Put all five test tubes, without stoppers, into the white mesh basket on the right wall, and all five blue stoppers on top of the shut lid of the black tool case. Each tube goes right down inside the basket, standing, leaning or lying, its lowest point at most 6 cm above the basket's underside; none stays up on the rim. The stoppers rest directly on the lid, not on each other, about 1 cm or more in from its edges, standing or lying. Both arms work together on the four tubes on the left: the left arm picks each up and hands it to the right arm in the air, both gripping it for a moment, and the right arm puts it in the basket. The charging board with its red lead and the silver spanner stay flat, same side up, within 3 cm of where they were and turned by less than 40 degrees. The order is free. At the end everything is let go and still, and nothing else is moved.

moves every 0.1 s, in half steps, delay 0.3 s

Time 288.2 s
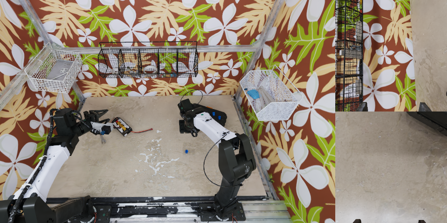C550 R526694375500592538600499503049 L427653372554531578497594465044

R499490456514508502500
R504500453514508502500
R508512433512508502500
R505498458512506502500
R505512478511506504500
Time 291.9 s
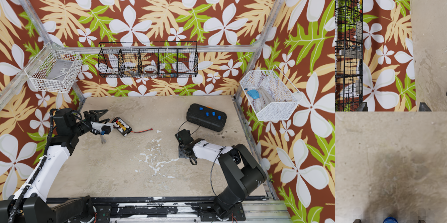C550 R525718353500591542600500500049 L427653372554531578497594465044

R499496502502500501460
R499496502502500501460
R499496502502500501470
R499496502502500501486
R499496502502500501486
R499496502502500501486
R499458502
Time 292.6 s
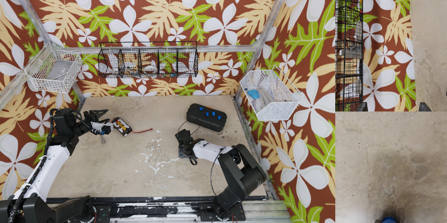C550 R525718353500591542600500500014 L427653372554531578497594465044

R499420502
R498378508
R496356513
R500378540494496498490
R505410560487494494490
R508452569483494493490
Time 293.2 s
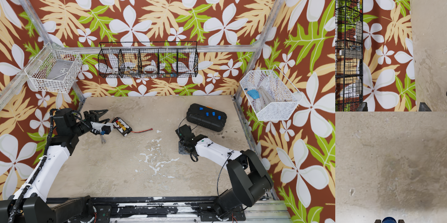C550 R524704356497589546600503500014 L427653372554531578497594465044

R503488566481490492490
R501502559483488495490
R498504541486490498490
R497498551489490501490
R498498560491490501490
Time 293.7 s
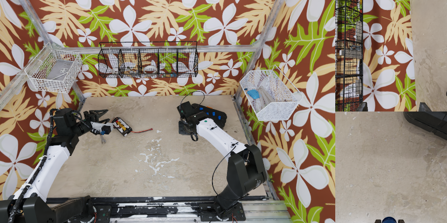C550 R525686372498588548600502500014 L427653372554531578497594465044

R503498578493490502490
R501506557491490501490
R504510554491490501490
R508510557491488501490
R513508575495488503490
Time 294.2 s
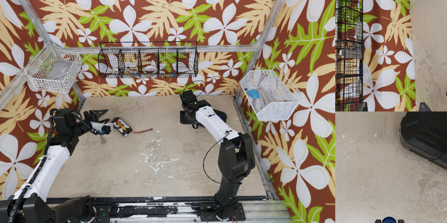C550 R527683386498588547600501503014 L427653372554531578497594465044

R510512557493490502490
R515520555493490502490
R516522555493490502490
R523522570494488505490
R519524554494490505490
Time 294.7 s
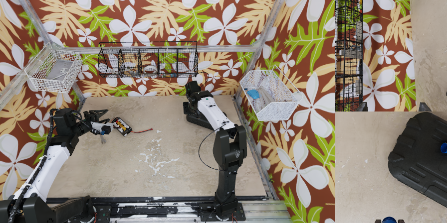C550 R532681399497588547600500506014 L427653372554531578497594465044

R523534549493490502490
R525542549493490502490
R525542556493490502490
R518560543491490503490
R513570525489492503490
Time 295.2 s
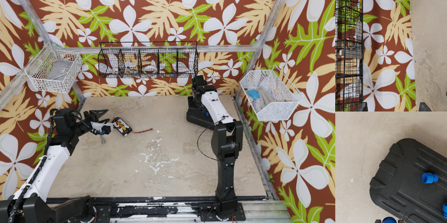C550 R539682412496587549600500508014 L427653372554531578497594465044

R500566513489494503490
R491560510491494503490
R487558509493496504490
R487558509493496504490
R486552504493496504490
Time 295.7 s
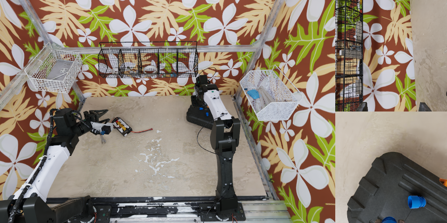C550 R545689418496589546599499510014 L427653372554531578497594465044

R486552504493498504490
R486552504493498504490
R486554504493498504490
R488550505493498504490
R489552503493498504490
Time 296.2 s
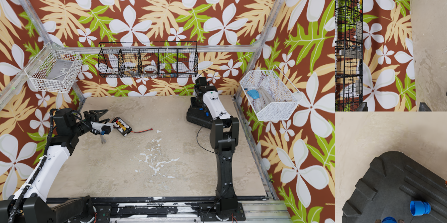C550 R545693419496589545599498511014 L427653372554531578497594465044

R489552503493498502490
R487548502493498502490
R487540502493498502490
R489536503494500505490
R491536503494500505490
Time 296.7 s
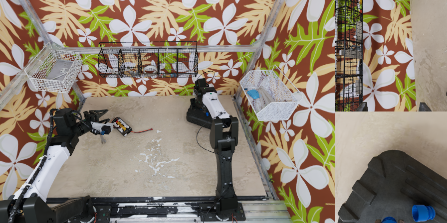C550 R545696419497589545599498511014 L427653372554531578497594465044

R491536503494500505490
R489536501493498504490
R489536501493498504490
R489536501493498504490
R487536500493498504490
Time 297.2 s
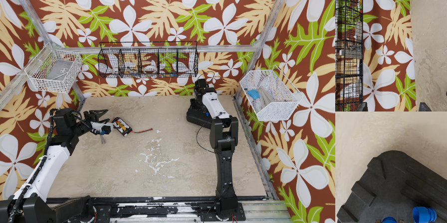C550 R545696419497589545599498511014 L427653372554531578497594465044

R487536500493498502490
R487534500493498502490
R489534501493500504490
R491534501493500504490
R489534501493500504490
R489534501493498504490
R489532501493498504490
R489532501494500505490
R489532501495498503490
R489532501493498502490
R489530501493500504490
R489530501494500505490
R489530501494498505490
R489530501494498505490
R489528501494498505490
R487530500495498503490
R487528500495498503490
R487530500495498503490
R491528501494500505490
R489528501494500505490
R489528501494500505490
R487528500494498505490
R489528501495498503490
R489528501495498503490
R489528501495500503490
R489528501494500505490
R489528501494500505490
R489528501494498505490
R489528501494498505490
R489528501494498505490
R489528501494498505490
R489528501495500503490
R489526501495500503490
R491524501495500503490
R493524502
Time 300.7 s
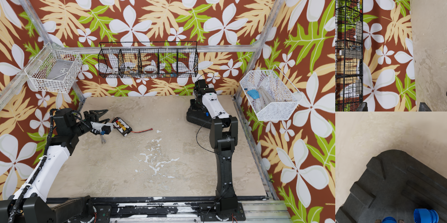C550 R545698419497590544599498511014 L427653372554531578497594465044

R493524502
R493522502
R493520502
R493516502
R493506502
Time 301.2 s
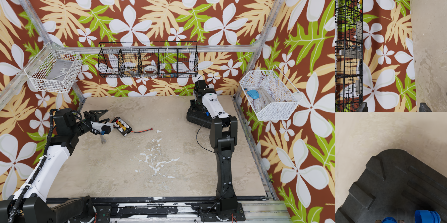C550 R545699419497590544599498511014 L427653372554531578497594465044

R493500502
R493500502
R493500502
R493500502
R493500502
R493500502
R494500500
R494502498
R496502499
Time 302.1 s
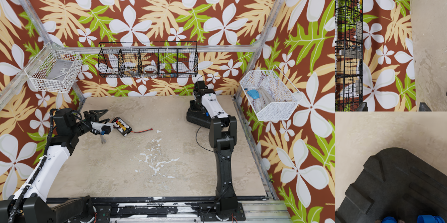C550 R544701419497590542599498511014 L427653372554531578497594465044

R496500499
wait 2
R497502497
R497502497
R497502497
hold
R497502497499500502517
R497502497498498501517
R499502498498498499514
hold
R499502496
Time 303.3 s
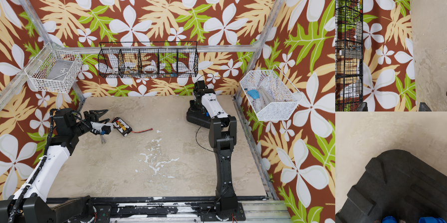C550 R544701420496590543599500511022 L427653372554531578497594465044

R499502496
R500464494
R499426489500500500500
R499390470506506500514
R499376443511510499514
R500380404516518496507
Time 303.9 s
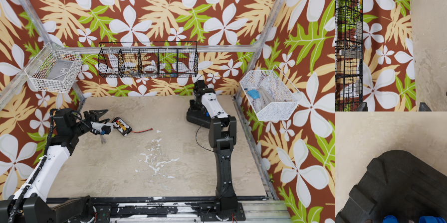C550 R544698420495590543599500511029 L427653372554531578497594465044

R501364387528524496500
R506372397535528496500
R513386423539530495500
R519414437537532495500
R519450460525526495500
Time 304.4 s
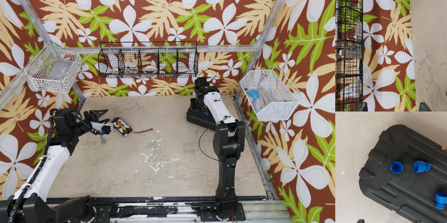C550 R542682405498589546600500504043 L427653372554531578497594465044

R522446455524532491500
R527430447529540488500
R531414432531548482500
R535396433534552479500
R543392436534556477500
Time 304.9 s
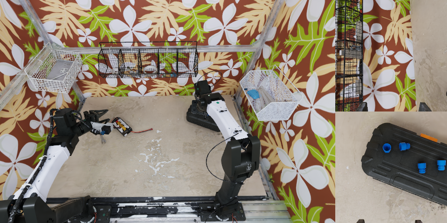C550 R543671393509581557599497489043 L427653372554531578497594465044

R550396434532556476500
R553390429537554476500
R557382423541552477500
R560374420547550477500
R560370420551548478500
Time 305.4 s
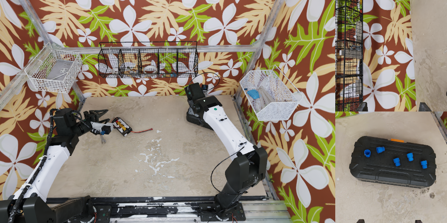C550 R544657383532570564593490464043 L427653372554531578497594465044

R558370420553546479500
R557370417553542477500
R558376420550536480500
R560384420545530482500
R551418442532524485500
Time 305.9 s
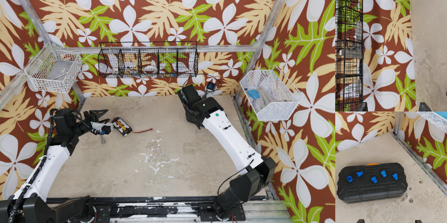C550 R548638372554549569581493441043 L427653372554531578497594465044

R537448461521516487500
R525476480511512491500
R516488488505508491500
R514490490505506491500
R514490490503506490500
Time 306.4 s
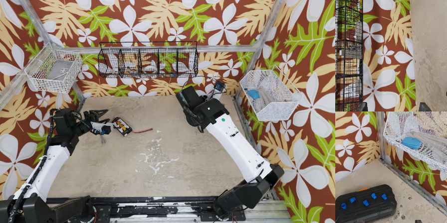C550 R552625365564533569573501432043 L427653372554531578497594465044

R514490490505506491500
R514490490505506491500
R514490490503504490500
R514490490503504490500
R514488490503504490500
R514488490505506491500
